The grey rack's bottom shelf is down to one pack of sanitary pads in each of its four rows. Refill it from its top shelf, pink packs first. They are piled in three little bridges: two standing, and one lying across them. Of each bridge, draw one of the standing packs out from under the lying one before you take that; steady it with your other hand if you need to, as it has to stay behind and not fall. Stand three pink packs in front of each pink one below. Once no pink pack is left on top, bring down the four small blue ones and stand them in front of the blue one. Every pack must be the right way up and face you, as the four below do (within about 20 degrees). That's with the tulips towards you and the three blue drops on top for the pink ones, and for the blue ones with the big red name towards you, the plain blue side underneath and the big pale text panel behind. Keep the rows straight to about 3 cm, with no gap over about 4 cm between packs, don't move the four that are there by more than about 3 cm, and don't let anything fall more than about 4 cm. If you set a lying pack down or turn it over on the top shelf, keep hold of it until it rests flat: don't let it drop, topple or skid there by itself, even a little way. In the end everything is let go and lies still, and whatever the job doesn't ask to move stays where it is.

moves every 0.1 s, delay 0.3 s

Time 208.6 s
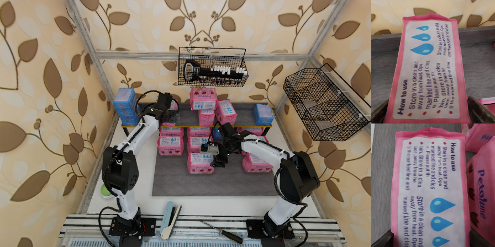C549 R532700356446584499501501600070 L478670409508572569599499489092

hold
hold
R500502501500500500524 L499499500501500500460
R500504501500500500524 L499499500501500500460
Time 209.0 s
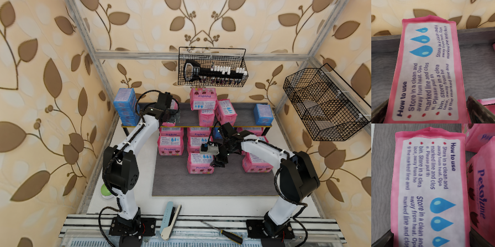C549 R532700356446584499501501600070 L478670410508571570599499489092

R500504501500500500521 L500499500500500500460
R500503500 L499499500500500500460
L499499500500500500460
L500499500500500500460
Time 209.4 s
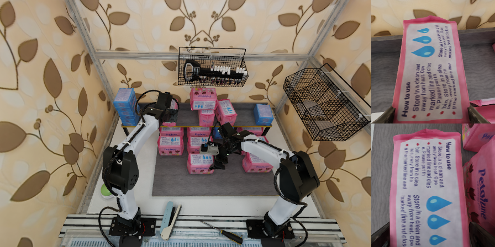C549 R532701356447585499501502600092 L478670410508571570599499489067

R501498500 L500495498500500500460
R501495499 L500490497
R501491499 L499483490
R501487499 L500477484
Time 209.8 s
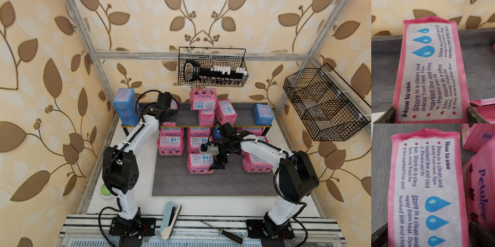C549 R531701357446584499501501600092 L478670410508571570599499489067

R501488499 L500478486
R501486498 L500479488
R502484497 L500479491503499499490
R502480497 L501480493504499499490
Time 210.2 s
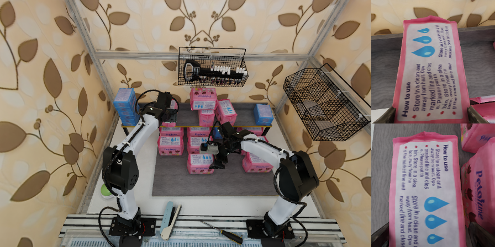C549 R531699357446584499501501600092 L478669409508573568599500489067

R502479497 L501480494504499499490
R502480496 L500480494504499499490
R503483495 L500481495504499499490
R503484496502501500500 L501486498503499499490
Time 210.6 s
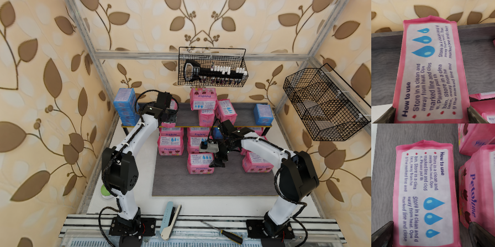C549 R531696358446584499501501600092 L477668407507574567599500489067

R502484496503501499500 L502493500
R502481498504501499500
R503479500505501499500 L501505500
R502481499504501499500 L500505501
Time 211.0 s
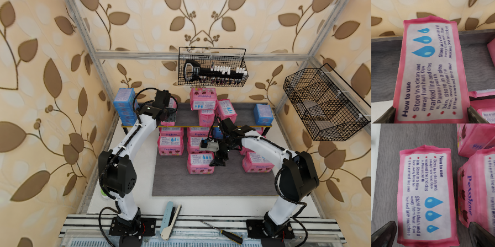C549 R531694357447585499501502600092 L477663406508571570599499490067

R502485497503501499500 L500504501
R502488496 L500504501
R502489496 L500504501
R502489497 L500504501
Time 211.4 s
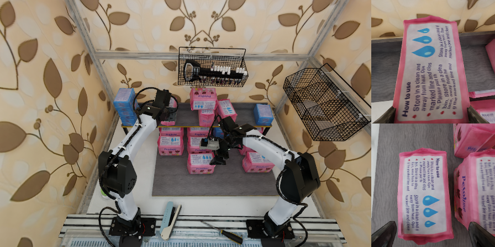C549 R531691358448585501501499600092 L477662406507571570600499490067

R501489497 L500504501
R501489498 L500504501
R500493499 L500504501
R500498500 L500504501
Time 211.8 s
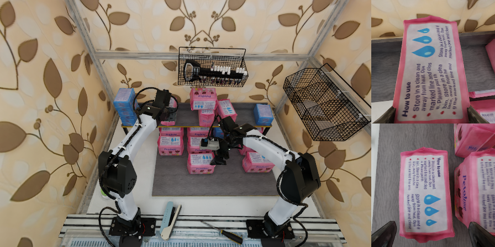C549 R532690358448586501501499600092 L477662406507571570600499490067

L500504501
R500502500 L500503501
L500503501
L500503501
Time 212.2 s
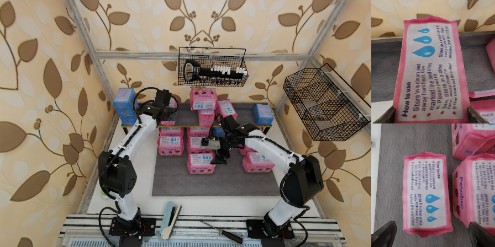C549 R532688358448585503502497600092 L477662406507571570600499490067

L500502500
hold
hold
hold
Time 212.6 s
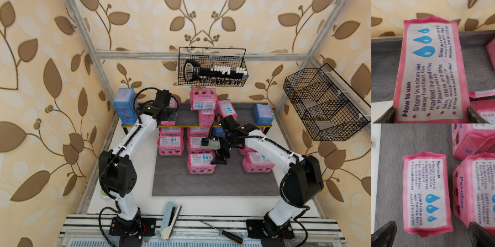C549 R532688358448585503502497600092 L477663406507571570600499490067

hold
R499499503503500500500 L500499491
R498496506506501499500 L500498483
R498493511510502498500 L499497470499505500490
R497489514513503498500 L498491460500510500490
R497485517516504498500 L498484453501516499490
R498482519517504499500 L498483451500520499490
R498481520518504499500 L500488451499524499490
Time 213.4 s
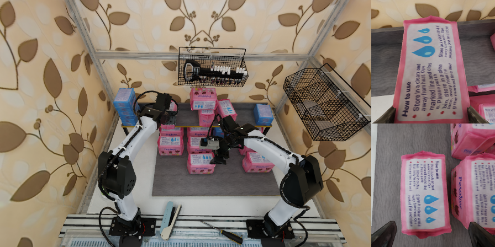C549 R531688359451587507502493600092 L476667400508574566599500488067

R498483520517504498500 L498496452497526500490
R498484520517504498500 L497502451495528501490
R498483520517504498500 L499504450495529500490
R498481522518505498500 L501505450495531499490
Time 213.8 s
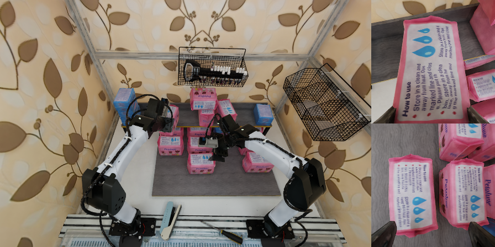C549 R530684362453586519504480598092 L476662388520574565596499472066

R498479522519505499500 L502506449496531498490
R497479522519505499500 L502508451496532498490
R497478522520505499500 L503510453496532497490
R498479522519505499500 L504510456497531497490
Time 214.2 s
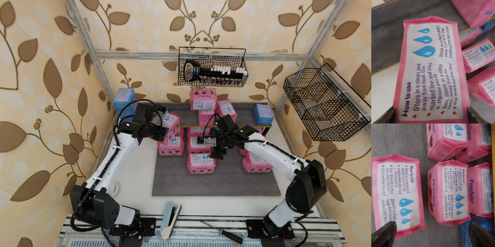C549 R529682366457585531505468595092 L473663375533577555587498451066

R498480522519504499500 L504511458497530496490
R499480522519504499500 L505510461498529495490
R499480521520504498500 L505508464498527494490
R499480520520504498500 L506508467499525494490
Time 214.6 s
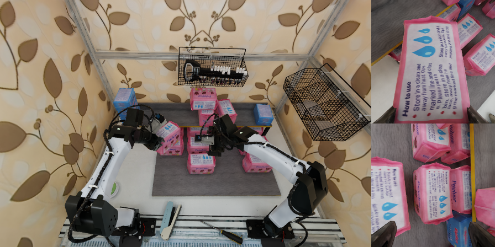C549 R528678371460580544506454589092 L470666365545578543572497431066

R499479520520504498500 L507509469499523493490
R499478521520504498500 L507511472499522493490
R499477522521504498500 L507513475499521493490
R499477522521504498500 L508516478498521492490
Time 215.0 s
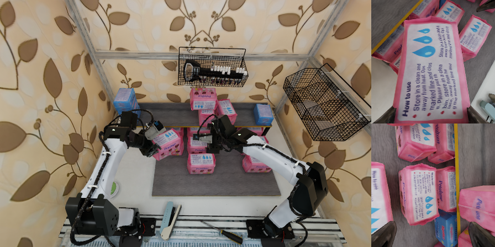C549 R527675375464575556507442582092 L468668359552578533556497417066

R499477521520504499500 L508521480498521492490
R499476521520504499500 L508527483497521491490
R499477521521504499500 L508529484498522491490
R499477521521504498500 L509532488499523490490
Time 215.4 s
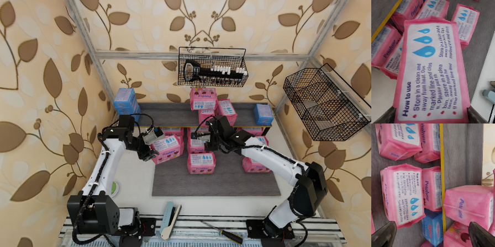C549 R526671379468567567506431572092 L467672355557578525541500409066

R499478521520504498500 L510534491500523489490
R499477521520504499500 L510532494501521488490
R499480520518504499500 L510527496501518488490
R499485517516504499500 L510520496501515488490
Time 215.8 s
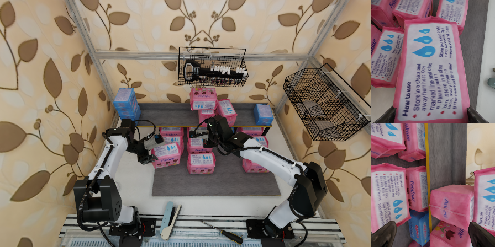C549 R525667384471558576505421561092 L466683355561578513523499403066

R499487516515504499500 L510515495500510489490
R498491515513504499500 L510511493498507489490
R499493514512504499500 L510508492496504489490
R499494513511504499500 L510506491495503489490
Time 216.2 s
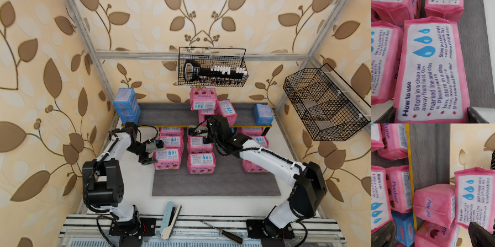C549 R525661388473546585505413549092 L466695358565576505504503400066

R500494511509503499500 L510504489494502489490
R499494511509503499500 L510503488493501490490
R499494511510503499500 L510503488493500490490
R499493511510503500500 L510504489492500490490
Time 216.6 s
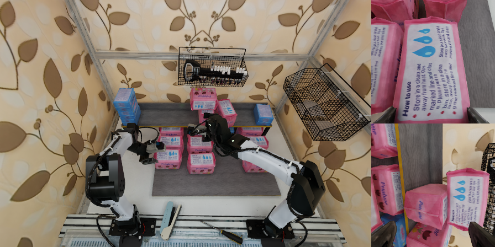C549 R524660390476541588504410543092 L466699360565576505500506400066

R499493510510503500500 L509504488492500490490
R500495509508503500500 L509504487492500491490
R500497507507503501500 L508503486492500492490
R500499506505502501500 L507502485492500493490
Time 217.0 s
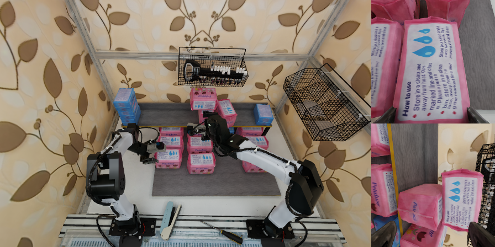C549 R524659391477537590502408538092 L467699361566575505500507400066

R500500505504502501500 L507502485492500493490
R500500505504502501500 L507502485492500493490
R501500505504502501500 L507502485492500493490
R500498504503501501500 L506501486492500493490
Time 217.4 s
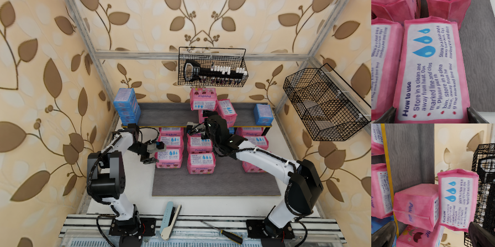C549 R524658392477534591503407535092 L467700362567574505500507400066

R500496502 L505500488493500495490
R500495501 L503498491495500496490
R500497500 L502497494497500498490
R501498500 L502497497
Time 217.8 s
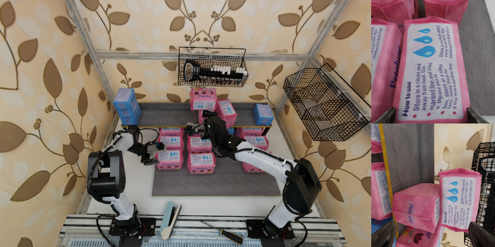C549 R524659393479532592503406533092 L468701359570571502501502400066

L501497499
L501498501
L500498501
hold
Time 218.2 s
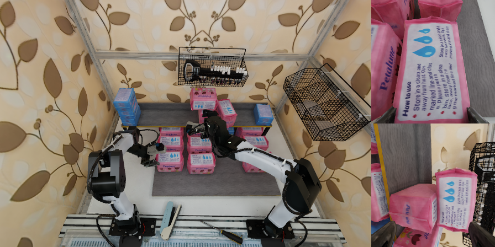C549 R524658394478530593504405532092 L469701358571570500500499400066

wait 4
R496498505503502499500
R493497511506504499500
R488493517511507498500
R482489519516509498500
R479481519520511498500
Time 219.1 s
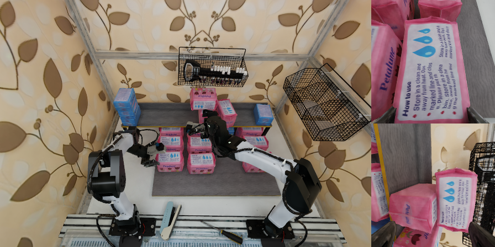C549 R524658394479530593503405531092 L469701358571570500501499400066

R480474518523512500500
R488472514519510502500
R493472513518510503500
R495472512516509503500
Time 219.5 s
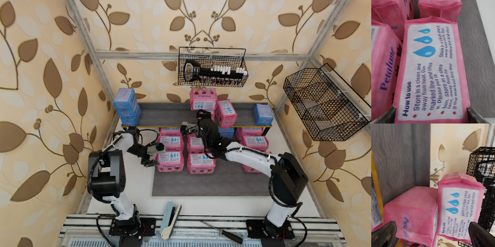C549 R517661399488519597498402519092 L469701358571570500501499400066

R494476510513507503500
R494482509510505502500
R495486508508504502500
R495487509507503502500
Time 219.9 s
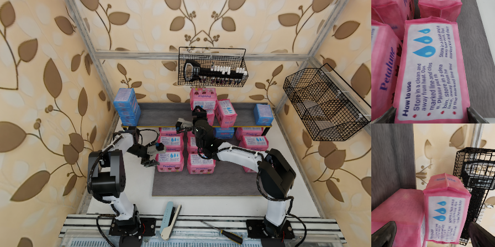C549 R515657403494507600498400507092 L469701358571570500501499400066

R496490510505502502500
R497492511504501502500
R498492512503501502500
R497493509503501502500
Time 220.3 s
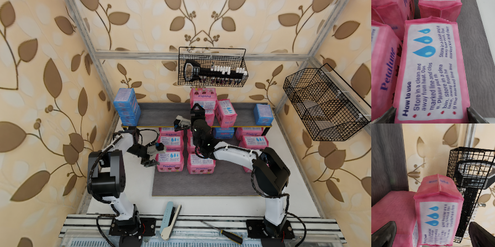C549 R514655405497501600498400501092 L469700358571570500501499400066

R498495508
R498496506
R498497505
R499495505
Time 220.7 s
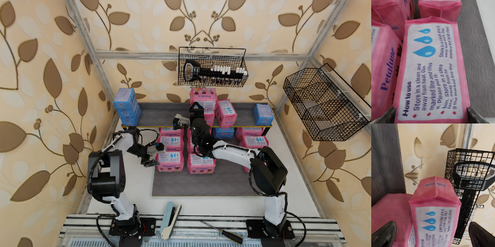C549 R513654406498500600498400500092 L469700358571570500501499400066

R499495505
R499496504
R500498502
R500499501
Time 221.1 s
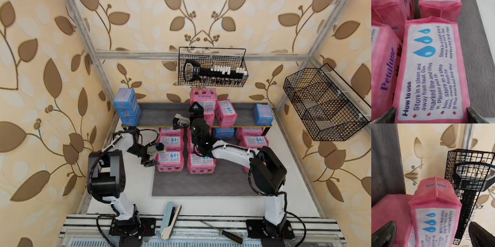C549 R513654407498500600498400499092 L469700358571570500501499400066

hold
hold
hold
hold
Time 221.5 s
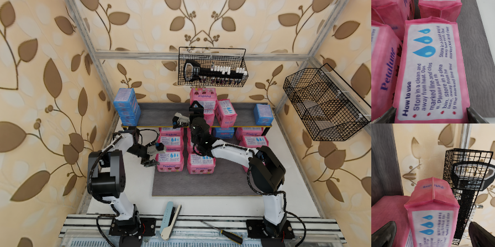C549 R513653408498498600500400498092 L469700358571570500501499400066

R500500506 L500502501500500500528
R500500512499501500500 L500504501500500500528
R500500518 L500504501500500500524
R500503520497502498500 L500505500
R499507520496501497500 L499505499
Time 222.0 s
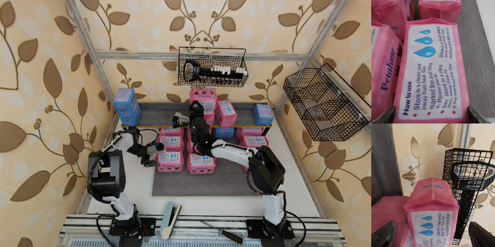C549 R513652409499497600500400497092 L469700358572570500501499400080

R498509519496501497500 L499505499
R498510516496500497500 L499502498
R498510513496499498500 L499499498
R498508507497498498500 L499496498
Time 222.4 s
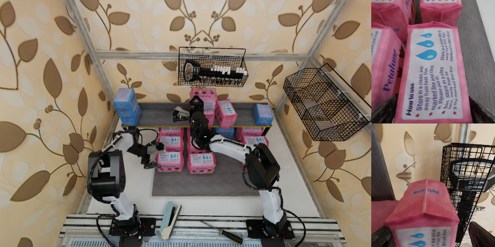C549 R514650416503496600501400496092 L469700358572569501501500400092

R497507503497498498500 L499493498
R498507501497498498460 L499490497
R498507501497498498460 L499489496
R499506501498499499460 L499488495
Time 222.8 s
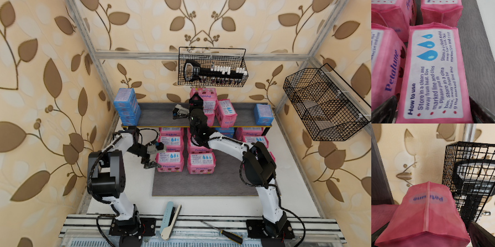C549 R514651419503497600500400497092 L469699359572569501501501400092

R499504500498499499460 L499486495497500501500
R499504500498499499460 L499482494496501502500
R499504500498499500460 L498479493495501504500
R499499499 L499478490496500506500
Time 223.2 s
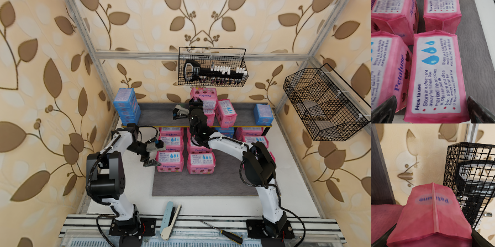C549 R514652419503498600499400498071 L469695359572569502501502400092

R499494498 L500480486496498507500
R499491495 L501491483496496507500
R499489492 L502500485496495505500
R500487490 L503509488496495504500
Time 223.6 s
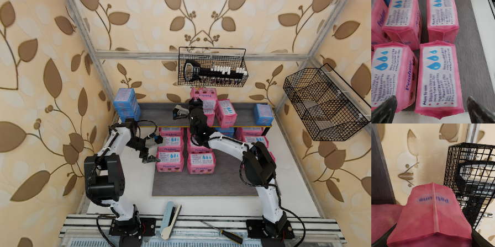C549 R514652419503499600499400499071 L469685360572570504502504400092

R501485489 L502516490496494504500
R502483488 L502516493498494503500
R502481486 L502514495500495503500
R503481486 L502511497500496503500
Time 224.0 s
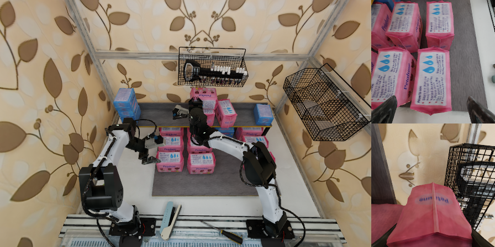C549 R513652420503500600498400500071 L470682356571570507506504400092

R502481487 L501511499500497503500
R502481488 L500511500499498504500
R502481488502500502490 L500512499498499504500
R502481488503500502490 L500511499498500504500
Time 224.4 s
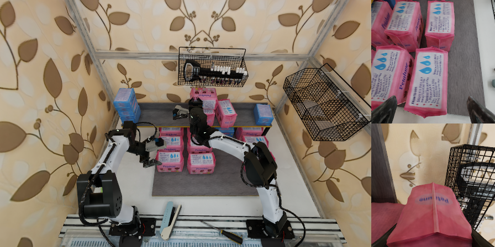C549 R513652419502502600497400502071 L471683354571570512511506401092

R502481488503500502490 L499511498497500504500
R502482490503500503490 L498510499498500504500
R503483493503501503490 L498508499498500503500
R505486497503501503490 L499506499
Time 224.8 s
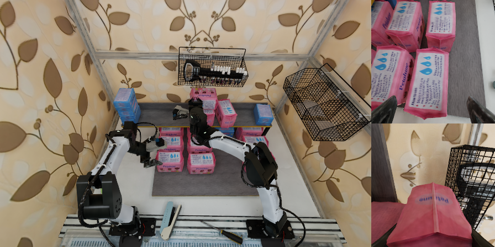C549 R513652418502502600496400503071 L471684354570570512512505401092

R505492499502502502490 L499504500
R503497501 L500503500
L500502500
hold
